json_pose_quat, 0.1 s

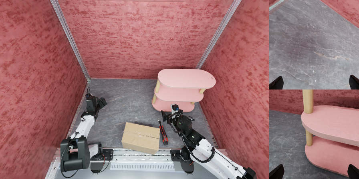R 261 -193 184, 93 24 -28, 26 -96 5, 95. L 351 347 129, 79 7 -61, 39 -83 40, 96. Camera -128 61 899, 63 0 -78, 1 -100 1
{"right": {"position": [0.261, -0.193, 0.184], "rotation": [0.058, -0.792, -0.122, -0.596], "gripper": 0.095}, "left": {"position": [0.351, 0.347, 0.129], "rotation": [0.097, 0.855, 0.277, 0.428], "gripper": 0.096}}

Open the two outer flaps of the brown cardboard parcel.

{"right": {"position": [0.230, -0.141, 0.223], "rotation": [0.116, -0.794, -0.238, -0.547]}}
